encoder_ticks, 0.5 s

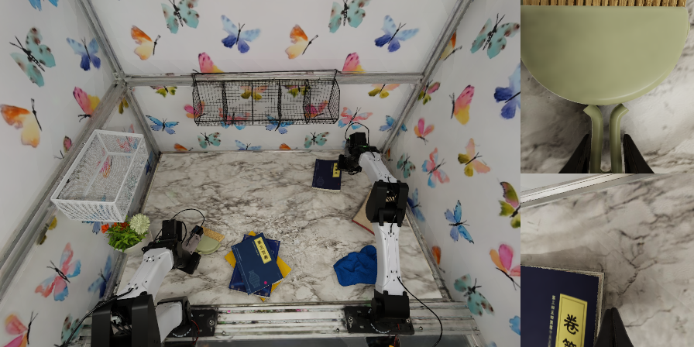R joints -1 152 138 -47 1 8, 618 -342 26, 48 -3 -88, -19 -98 -8, 0. L joints 6 65 26 -39 8 29, 189 304 18, 23 -11 -97, -41 -91 1, 31. Camera -122 64 878, 64 -1 -77, -2 -100 0
2040,3781,3619,1514,2055,2140,0,2117,2788,2349,1606,2142,2383,31

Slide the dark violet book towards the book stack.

2077,3804,3632,1534,2064,2088,0,2114,2749,2431,1493,2143,2380,32
